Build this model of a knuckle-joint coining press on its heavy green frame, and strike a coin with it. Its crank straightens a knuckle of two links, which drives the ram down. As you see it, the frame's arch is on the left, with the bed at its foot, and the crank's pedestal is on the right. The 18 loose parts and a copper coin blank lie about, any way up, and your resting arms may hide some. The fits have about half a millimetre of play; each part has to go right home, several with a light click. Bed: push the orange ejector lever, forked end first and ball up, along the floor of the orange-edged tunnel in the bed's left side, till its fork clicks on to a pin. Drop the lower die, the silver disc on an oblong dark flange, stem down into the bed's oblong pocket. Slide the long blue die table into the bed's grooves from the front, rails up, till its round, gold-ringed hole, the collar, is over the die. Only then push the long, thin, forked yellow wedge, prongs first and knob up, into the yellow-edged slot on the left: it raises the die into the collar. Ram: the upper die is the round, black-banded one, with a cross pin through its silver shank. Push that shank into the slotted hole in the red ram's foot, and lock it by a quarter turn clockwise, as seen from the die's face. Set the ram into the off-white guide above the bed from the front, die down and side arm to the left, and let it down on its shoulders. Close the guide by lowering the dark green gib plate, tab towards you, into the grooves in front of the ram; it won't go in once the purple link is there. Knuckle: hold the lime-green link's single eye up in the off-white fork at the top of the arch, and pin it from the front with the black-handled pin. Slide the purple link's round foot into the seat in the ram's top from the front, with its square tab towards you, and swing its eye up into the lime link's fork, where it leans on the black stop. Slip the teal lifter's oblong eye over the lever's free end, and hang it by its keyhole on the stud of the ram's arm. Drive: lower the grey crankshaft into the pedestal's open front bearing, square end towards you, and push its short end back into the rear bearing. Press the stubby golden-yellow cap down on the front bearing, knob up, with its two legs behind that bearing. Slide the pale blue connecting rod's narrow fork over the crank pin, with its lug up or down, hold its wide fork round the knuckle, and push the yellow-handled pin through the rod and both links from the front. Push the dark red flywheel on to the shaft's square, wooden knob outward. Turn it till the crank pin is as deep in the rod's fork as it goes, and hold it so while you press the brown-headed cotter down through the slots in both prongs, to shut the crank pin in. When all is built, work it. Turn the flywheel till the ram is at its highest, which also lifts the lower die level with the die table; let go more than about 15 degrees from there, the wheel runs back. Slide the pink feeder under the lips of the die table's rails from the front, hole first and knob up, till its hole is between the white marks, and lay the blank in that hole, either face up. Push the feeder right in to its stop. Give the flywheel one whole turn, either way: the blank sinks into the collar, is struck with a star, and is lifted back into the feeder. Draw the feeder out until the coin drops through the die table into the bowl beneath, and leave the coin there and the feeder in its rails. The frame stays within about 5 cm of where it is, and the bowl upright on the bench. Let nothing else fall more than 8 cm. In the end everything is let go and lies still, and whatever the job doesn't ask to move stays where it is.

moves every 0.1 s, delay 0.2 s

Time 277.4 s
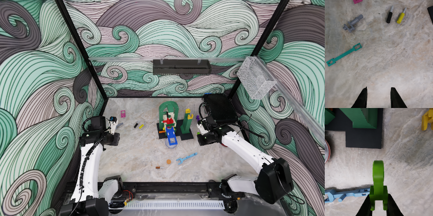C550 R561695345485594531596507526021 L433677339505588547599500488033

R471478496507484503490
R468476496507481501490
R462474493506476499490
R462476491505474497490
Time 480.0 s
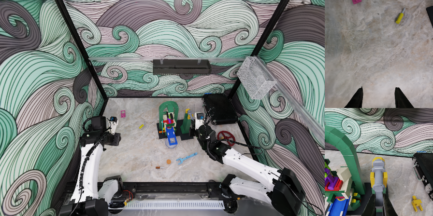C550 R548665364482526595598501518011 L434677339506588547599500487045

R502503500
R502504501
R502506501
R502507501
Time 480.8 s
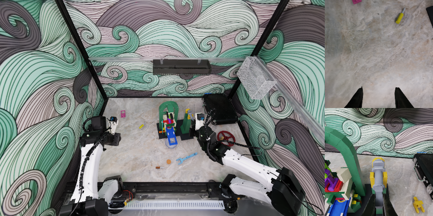C550 R548665364482523596598503518011 L434677339506588547599500487045

R501514501
R501515501
R501514500497500498490
R501513500497499498490
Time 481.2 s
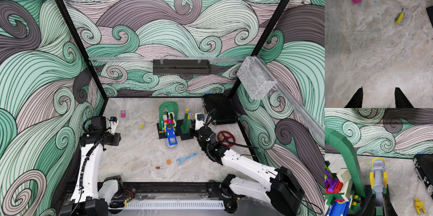C550 R548666365482522596598503518011 L434677339506588547599500487045

R502513500497499498490
R502512500497500498490
R501512500497499497490
R500512499496499497490
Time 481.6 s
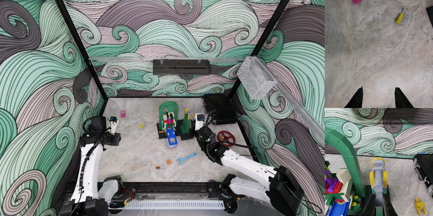C550 R548666365482521596598504518011 L434677339506588547599500487045

R501512499496499497490
R500511499496499497490
R501511499497499497490
R501502500
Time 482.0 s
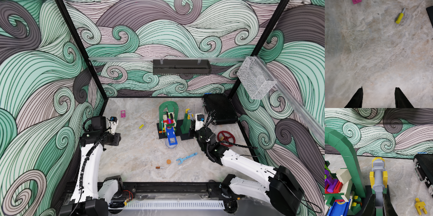C550 R548669365482523596598503518011 L434677339506588547599500487045

R501499500
hold
hold
hold
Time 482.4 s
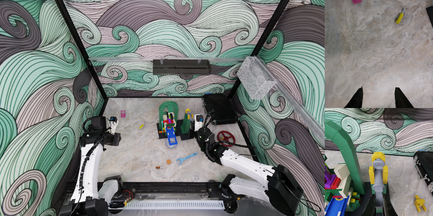C550 R548669365482524595598502518011 L434677339506588547599500487045

R500499500498500499490
R500498500495500498490
R500498500496500498490
R500499500496500499490
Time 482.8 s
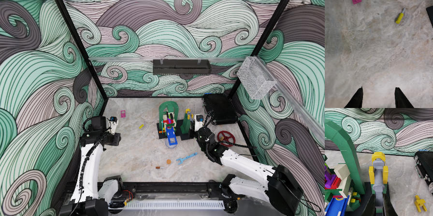C550 R548669365481525595598502519011 L434677339506588547599500487045

hold
hold
R500499501
R500499502
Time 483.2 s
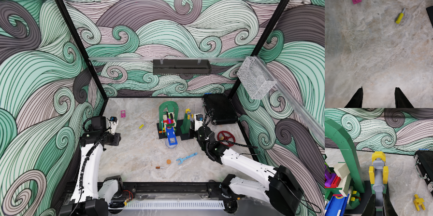C550 R548669365481527595598501519011 L434677339506588547599500487045

R500499503
R499500503
R499500504
R499500505
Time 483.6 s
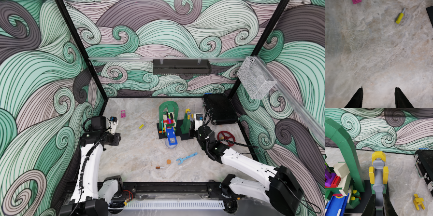C550 R548669365481528594598501519011 L434677339506588547599500487045

R499500505
R499500506
R499500505
R499500505
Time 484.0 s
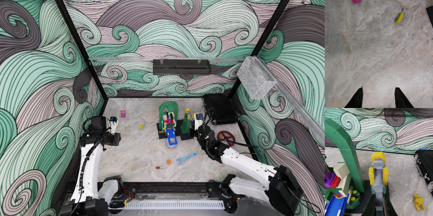C550 R548669365481528594598501519011 L434677339506588547599500487045

R499500504
R499500504
R499500504
R499500503
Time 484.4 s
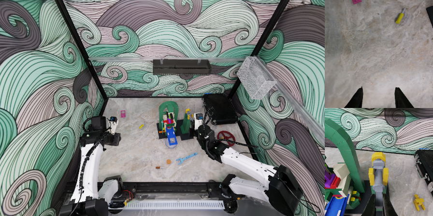C550 R547669366481528594598502519011 L434677339506588547599500487045

hold
hold
hold
R500500501502501500507
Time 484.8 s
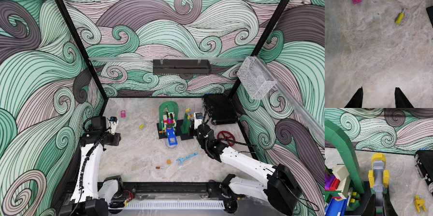C550 R547669367481528594598502519011 L434677339506588547599500487045

hold
R499501502503500500500
R500500502504500500500
R500499502504500500500
R500497502504500500500
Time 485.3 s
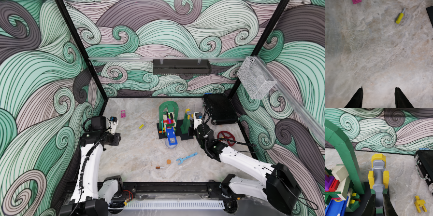C550 R547669367482527595598502518011 L434677339506588547599500487045

R500496502504500500500
R500495502504500501500
R500494503505500501500
R500493504505501501500
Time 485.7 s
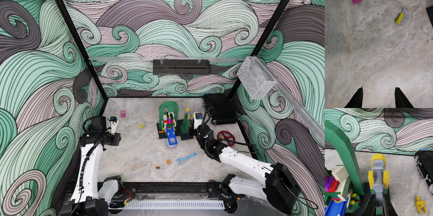C550 R547669367482526595598502518011 L434677339506588547599500487045

R500493503505501501500
R500493503504501501500
R500493503504501501500
R500493503504501501500
